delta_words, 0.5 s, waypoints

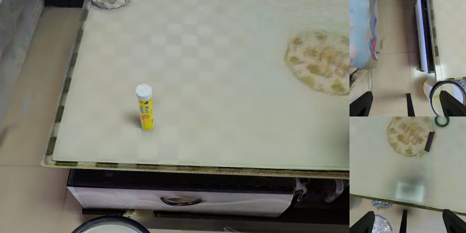R 441 480 399, -9 86 50, 99 2 13, 92. L -440 491 411, 10 86 50, 99 -5 -11, 92. Camera 718, 0 82 57, 100 0 0

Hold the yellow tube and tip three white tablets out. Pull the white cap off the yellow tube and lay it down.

R left 102 down 14 away 13 tipaway 8 ccw 17 tipleft 8 close 6 L right 73 down 21 away 5 tipaway 10 cw 16 tipright 8
